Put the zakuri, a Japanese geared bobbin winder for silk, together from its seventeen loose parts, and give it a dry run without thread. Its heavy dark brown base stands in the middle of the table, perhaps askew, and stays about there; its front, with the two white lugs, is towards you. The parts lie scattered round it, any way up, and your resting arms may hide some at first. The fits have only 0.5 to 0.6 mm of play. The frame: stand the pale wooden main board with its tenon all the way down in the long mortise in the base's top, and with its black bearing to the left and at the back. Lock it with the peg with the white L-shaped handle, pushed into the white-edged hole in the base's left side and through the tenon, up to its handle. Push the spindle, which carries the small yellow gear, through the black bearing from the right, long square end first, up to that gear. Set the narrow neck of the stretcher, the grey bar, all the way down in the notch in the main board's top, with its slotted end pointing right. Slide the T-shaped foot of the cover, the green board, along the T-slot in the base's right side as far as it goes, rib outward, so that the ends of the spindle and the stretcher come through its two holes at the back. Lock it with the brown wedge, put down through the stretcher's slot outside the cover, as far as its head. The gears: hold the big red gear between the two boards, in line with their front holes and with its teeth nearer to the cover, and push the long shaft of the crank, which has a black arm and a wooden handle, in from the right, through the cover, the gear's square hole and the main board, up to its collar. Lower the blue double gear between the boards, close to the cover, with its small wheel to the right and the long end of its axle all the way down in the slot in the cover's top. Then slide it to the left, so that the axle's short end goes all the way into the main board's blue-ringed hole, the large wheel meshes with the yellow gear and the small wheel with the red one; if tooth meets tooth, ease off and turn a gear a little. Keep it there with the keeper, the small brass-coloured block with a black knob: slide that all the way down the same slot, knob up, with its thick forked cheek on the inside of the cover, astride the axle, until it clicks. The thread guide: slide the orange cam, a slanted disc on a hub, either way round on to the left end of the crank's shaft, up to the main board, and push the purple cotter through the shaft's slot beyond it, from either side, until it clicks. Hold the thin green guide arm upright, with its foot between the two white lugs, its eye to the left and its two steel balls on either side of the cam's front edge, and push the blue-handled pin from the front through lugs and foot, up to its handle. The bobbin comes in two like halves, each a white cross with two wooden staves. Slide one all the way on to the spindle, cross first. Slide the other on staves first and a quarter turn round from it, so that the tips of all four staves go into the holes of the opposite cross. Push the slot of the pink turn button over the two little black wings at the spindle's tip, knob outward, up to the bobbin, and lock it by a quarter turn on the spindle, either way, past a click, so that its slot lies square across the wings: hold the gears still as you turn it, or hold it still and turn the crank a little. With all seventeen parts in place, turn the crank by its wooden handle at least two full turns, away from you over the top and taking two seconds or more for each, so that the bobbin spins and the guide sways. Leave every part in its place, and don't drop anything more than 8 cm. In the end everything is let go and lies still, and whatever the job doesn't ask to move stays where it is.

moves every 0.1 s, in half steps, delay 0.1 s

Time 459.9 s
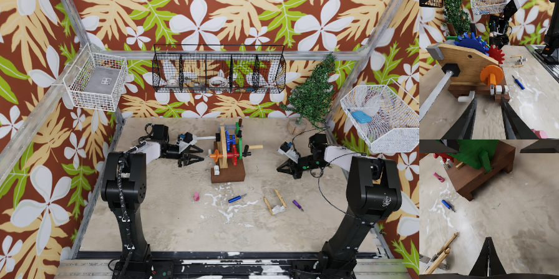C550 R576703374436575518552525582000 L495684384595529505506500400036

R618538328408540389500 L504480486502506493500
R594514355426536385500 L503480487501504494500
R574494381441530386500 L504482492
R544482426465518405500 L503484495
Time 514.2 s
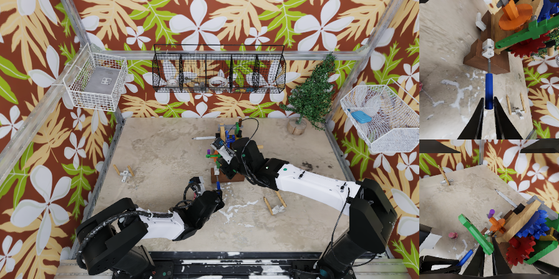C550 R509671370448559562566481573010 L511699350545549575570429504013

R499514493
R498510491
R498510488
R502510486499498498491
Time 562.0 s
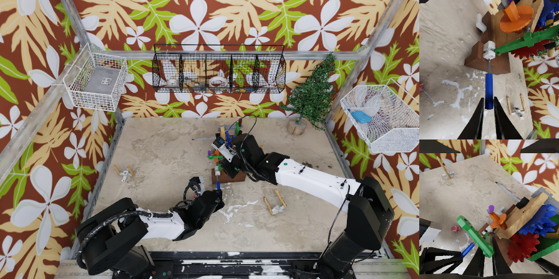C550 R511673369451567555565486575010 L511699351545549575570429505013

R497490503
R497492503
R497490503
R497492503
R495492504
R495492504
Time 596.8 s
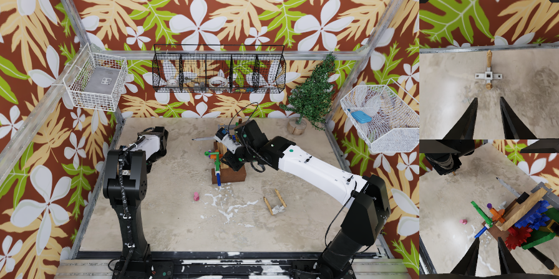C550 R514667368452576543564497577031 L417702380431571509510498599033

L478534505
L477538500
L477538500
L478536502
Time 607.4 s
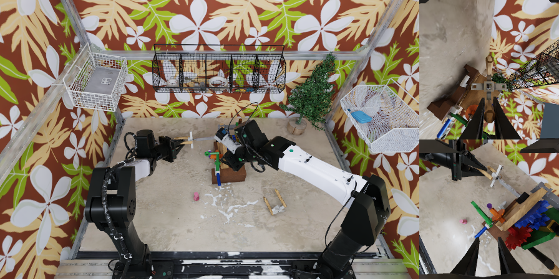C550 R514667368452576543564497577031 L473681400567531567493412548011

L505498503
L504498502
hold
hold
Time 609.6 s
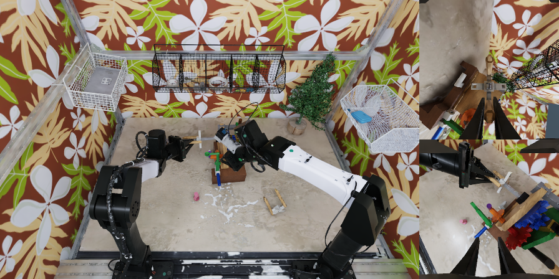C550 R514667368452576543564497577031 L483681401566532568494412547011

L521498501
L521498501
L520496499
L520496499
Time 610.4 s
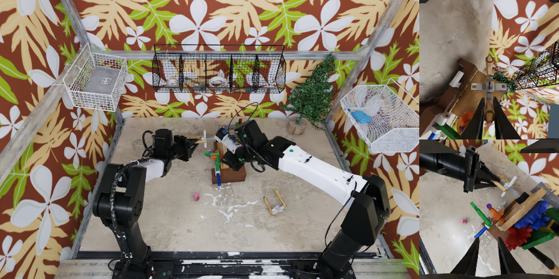C550 R514667368452576543564497577031 L488681402566532568494412547011

L520498499
L521498501
L521498501
L521498501
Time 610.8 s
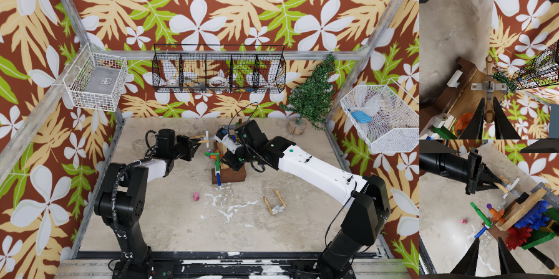C550 R514667368452576543564497577031 L491681402566532568494412547011

L521498501
L521498501
L521498501
L521498501
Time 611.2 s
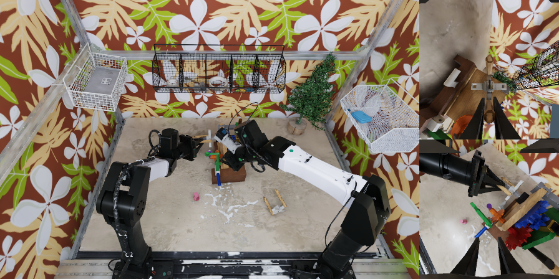C550 R514667368452576543564497577031 L494681402566532568494412547011

L520498499
L520498499
L522498498
L523498500
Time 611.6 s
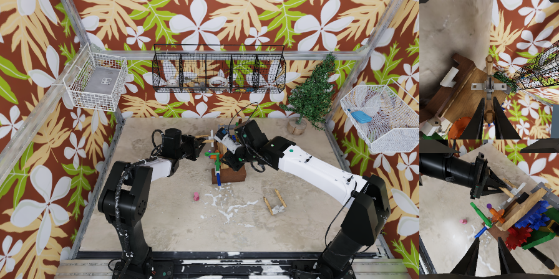C550 R514667368452576543564497577031 L496681402566532568494412547011

L523498500
L524496498
L523496497502504499491
L520496497
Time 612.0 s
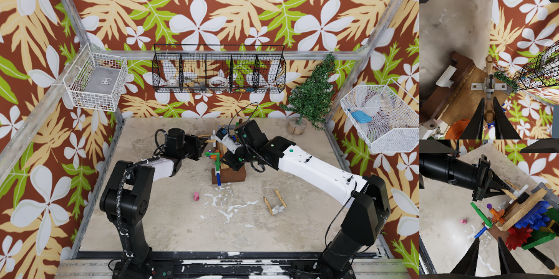C550 R514667368452576543564497577031 L498681403566532568494412547011

L519498498
L512500498502504499491
L506500501500502500491
L504502502500500500491
hold
L504502502
L504502502
L504502502
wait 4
L503502500501500502522
L503502500501500502522
L503502500500500500517
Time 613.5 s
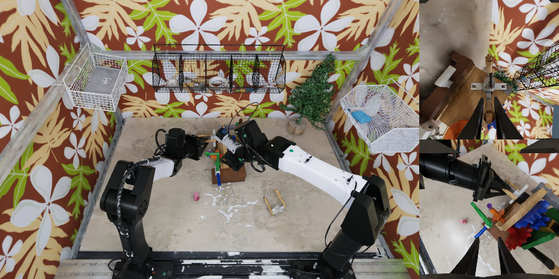C550 R514667368452576543564497577031 L499681403566532568494412547022

L493502503
L488500504
L490500503
L493500501
L494500499
L496500501
L496500501
L496500501
L496500501
L496500501
hold
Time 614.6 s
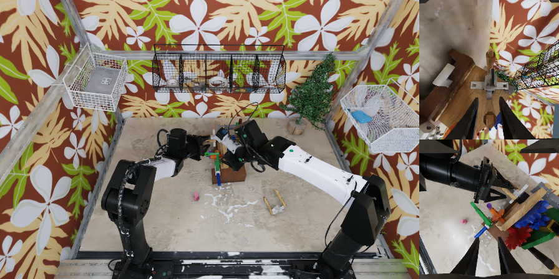C550 R514667368452576543564497577031 L500682403567532568494412547031

hold
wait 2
R516516487497494484500 L491496479
R533534474495490468500 L483492460
R560558447492478442500 L475490443
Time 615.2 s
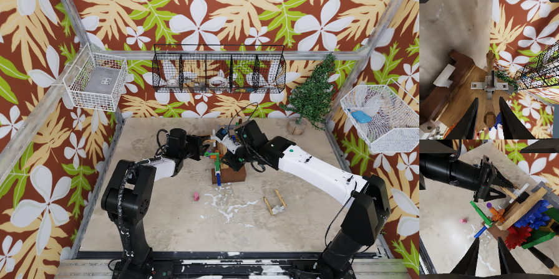C550 R515668368453578542563496577031 L500682402566532568494412547031

R583572428489468422500 L474478439
R599578410486456406500 L485476459
R612578400483448399500 L493484475
R625576400479440394500 L502494486
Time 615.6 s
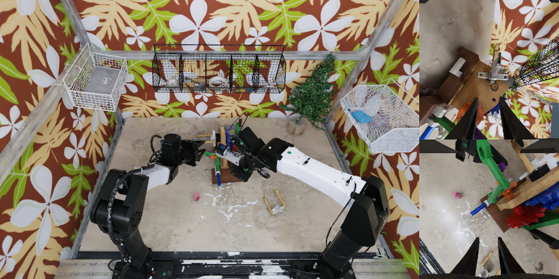C550 R525677358477591534548481586031 L496680395565532569494412547031

R633574401473436390500 L503500487
R637578402468432387500 L503500487
R640578406465430387500 L503500487
R630572416466432394500 L501498489
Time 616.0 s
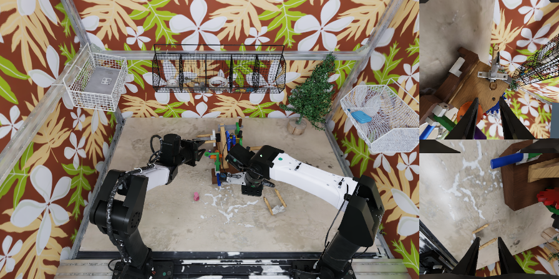C550 R540686345513596524509475596031 L495680395565532569494412547031

R620564426468436403500 L502494493
R597548445474448423500 L502492496
R579538457478460438500
R554518475485474459500
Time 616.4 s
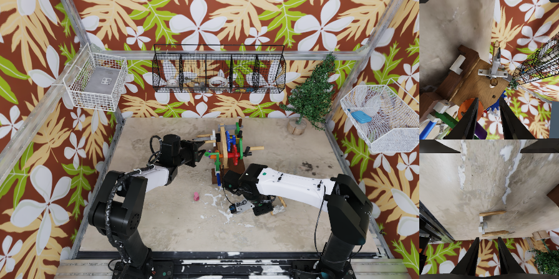C550 R554697335544587521474490596031 L496679394566531568494412547031

R539506481488484469500
R530500486490490478500
R527498486491492479500
R527500483489494480500
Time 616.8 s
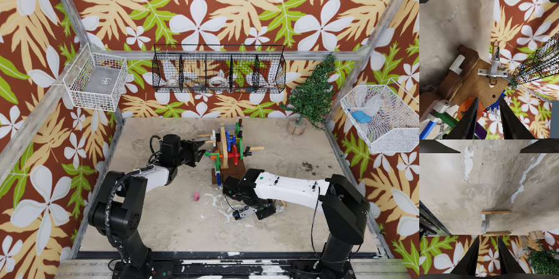C550 R556698334549584522467494594031 L496679394566531568494412546031

R527500483489494480500
R526500484491496482500
R518498488492498486500
R512496493495498491500
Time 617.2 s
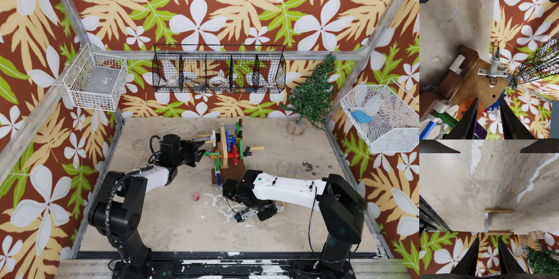C550 R559698333554582521465499594031 L496679394566531568494412546031

R505496496
hold
hold
hold
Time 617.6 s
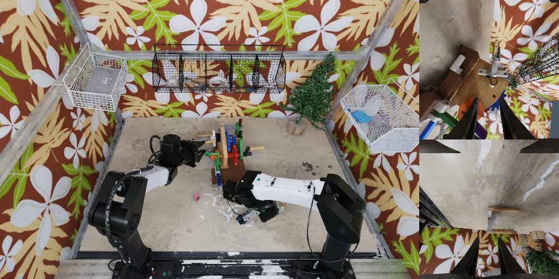C550 R560698332556580520464502593031 L496679394566532568494412547031

hold
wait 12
R505510503501502502500
R509520508
R518528509
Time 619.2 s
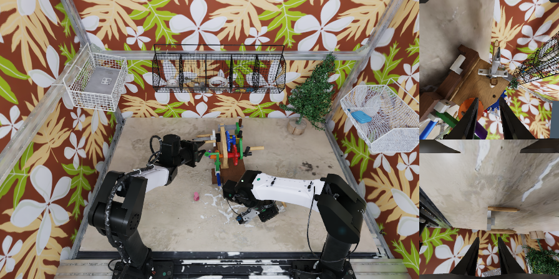C550 R559698333556581520464501593031 L496679394566532568494412547031

R525534508
R529536510
R527536511
R526534510
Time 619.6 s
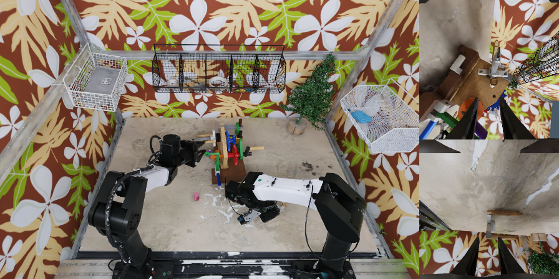C550 R562702333556581520465501594031 L496679394566532568494412547031

R526534507
R518524506
R512514506
R507506505
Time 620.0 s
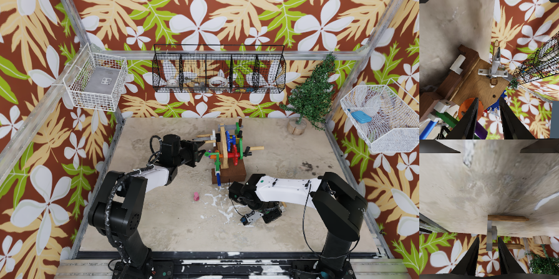C550 R565706334556581520465501594031 L496679394566532568494412547031

R510504502
R510504500
R512504498
R510502500
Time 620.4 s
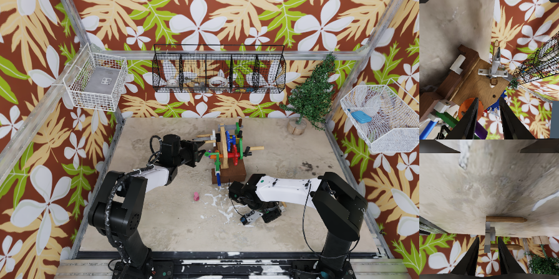C550 R565707334555581520464501593031 L496679394566532568494412547031

R507500499
hold
hold
hold
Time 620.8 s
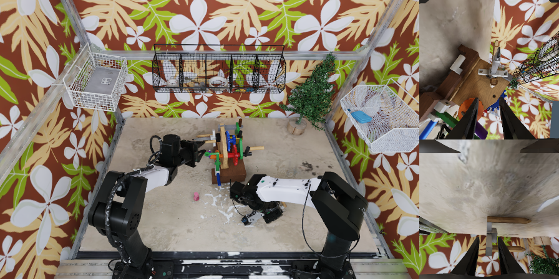C550 R566707334556580520464502593031 L496679394566532568494412547031

R498496501
R498496501
hold
R500498500501500502469
R500498500500500500469
R500500500500500500487
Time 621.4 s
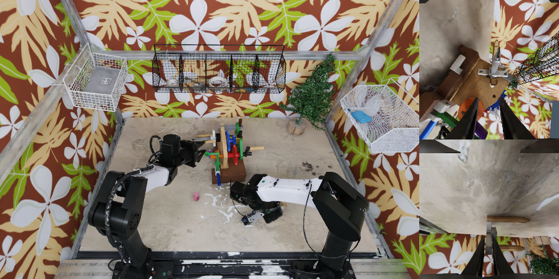C550 R566707334556581520464501593011 L496679394566532568494412547031

R500500500500500500492
R500500500500500500492
R500500500500500500492
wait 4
R503480497499500498492 L492482496507506505540
R506458495497500497492 L484462493514512512540
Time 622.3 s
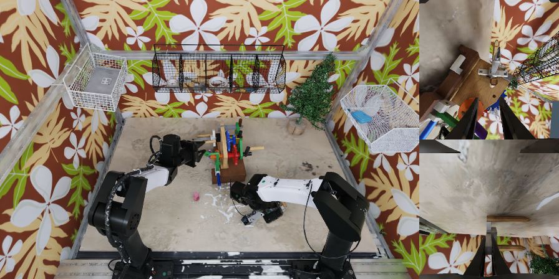C550 R566707334555581521464501593009 L496680394566532568494412547040

R491446495502520512492 L471414483535524521540
R473440499509538527492 L463370473553536527521
R453452499514566546492 L466334455572550532512
R441464496514588558492 L473324437584558538500
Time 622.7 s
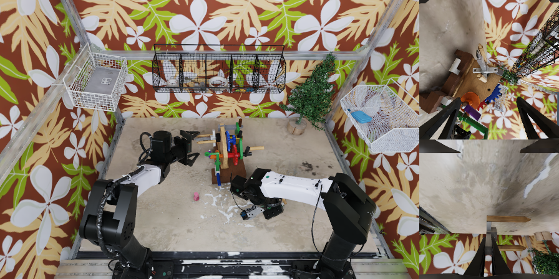C550 R563700336551584519473495596009 L488669392568529567506406534090

R429470498510602567492 L491342409597568540500
R418470500508608571492 L506362390605574544500
R408462504502612573492 L529398379612580541500
R399454512500614577492 L543418375617584537500
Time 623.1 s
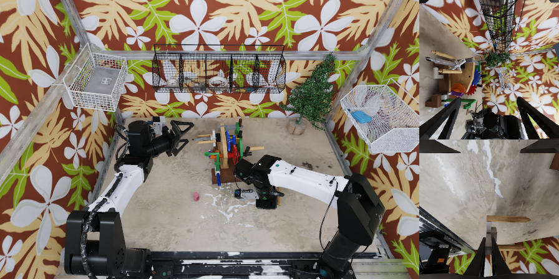C550 R555695337530595507520487597009 L484645381581514557527405485090

R392440523494616579492 L565460373619590527500
R386430528491614582492 L578494373620592519500
R384412534482612583492 L591530383600584509500
R384398537477610586492 L601548398582576503500
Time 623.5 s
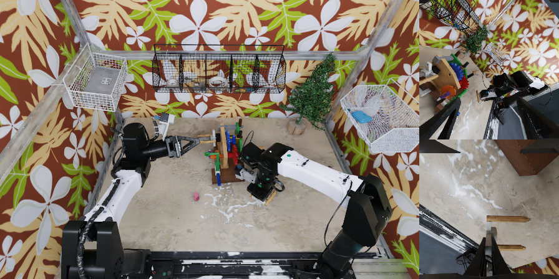C550 R544688340498600499570502571009 L492640364597504525520431431090

R389378543466606589492 L591540432556552499500
R393362545460602591492 L575524460537530498500
R401340543452594593492 L561504480524516498500
R409324543446588595492 L554496490519508498500
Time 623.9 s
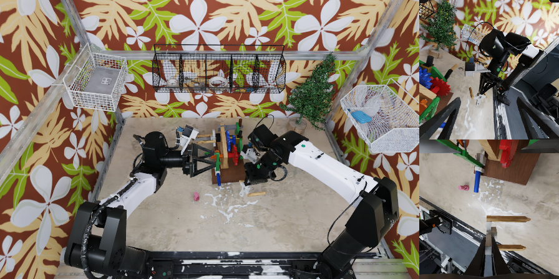C550 R532673346461592497589539524009 L506647353600501498499449414090

R424318536445572591492 L537498501512502498500
R440320530447558587492 L522496508509500498500
R455348521458540569492 L510494510506498498500
R466376515468526556492 L508494509506500498500
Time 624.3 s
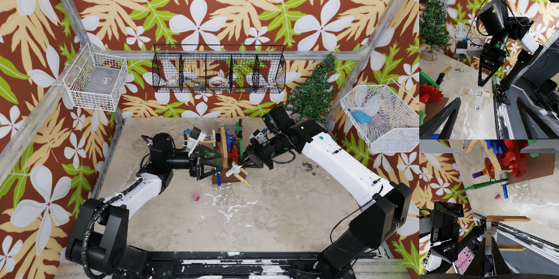C550 R525652353429571499569569478009 L511647351600501495497453412090

R472412507483512539492 L508496507
R477436506493504529492 L508498507
R480448503502500522492 L507496505
R482452507505498519492 L505492503
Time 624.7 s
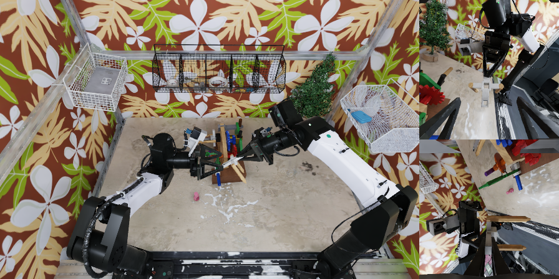C550 R523645354421561498557573462009 L512647352600501496497454411090

R482454507508498517492 L501492502
R485456507508498517492 L501494502
R488464507508498514492
R491476505508498509492
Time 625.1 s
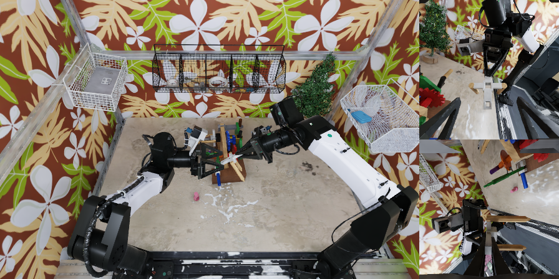C550 R521641354418557499553576463009 L512646352600500495496455411090

R494486502504498505492
R498494501
hold
R500506500
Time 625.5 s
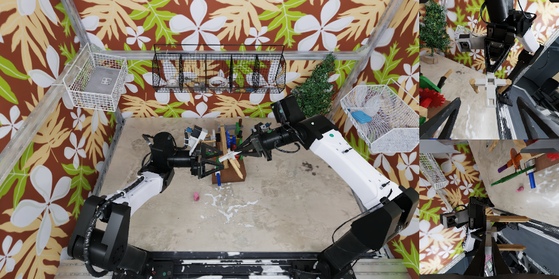C550 R521638355416554499551579465009 L512646352600500495496455411090

R500506500
R500506500
R501506502
R501506502
R500506500
R500506500
R501506502
R500506500
R500506500
R501504502
R501504502
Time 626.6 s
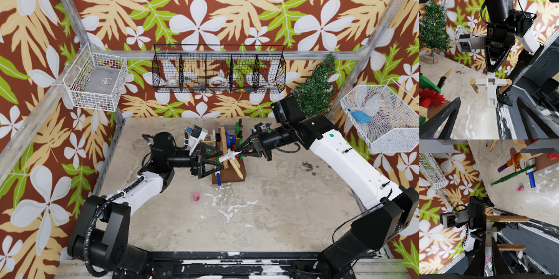C550 R521638354416554499551579465009 L512646352600500495496455411090

R501504502
R500504503
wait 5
L510498500503496500500
L523498500504494499500
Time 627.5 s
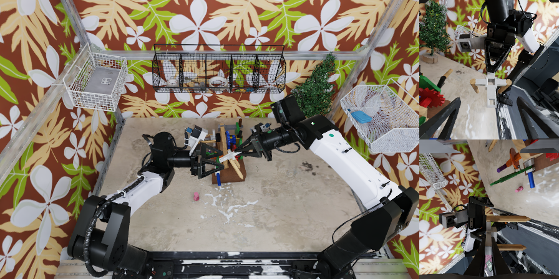C550 R521639354416554499551578465009 L512646352600501495496455411090

L532496498504492499500
L533496499506492498500
L531496503506492498500
L531496506506492498500
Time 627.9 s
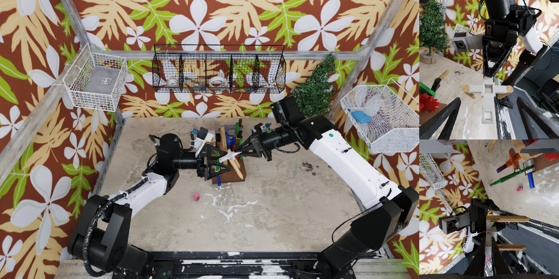C550 R521639354416555499551578465009 L517646351600501496497455411090

L532496508506494498500
L531494506506496498500
L519492508506496498500
L508492507506496498500
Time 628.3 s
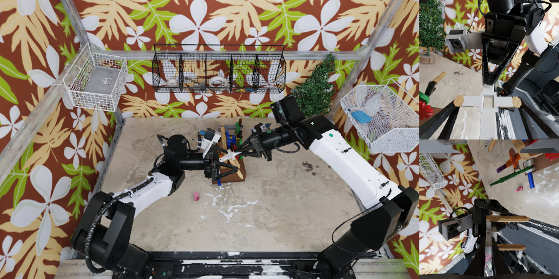C550 R521639354416555499551578465009 L523647350600501497498454411090

L501492507506496498500
L498492504506498498500
L498492504506498498500
L500492503506498498500
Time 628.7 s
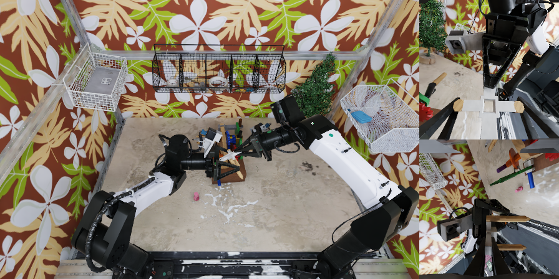C550 R521639354416555499551578465009 L523647351600501498499454411090

L500494503506498498500
L498494501506500498500
L498496501
hold
hold
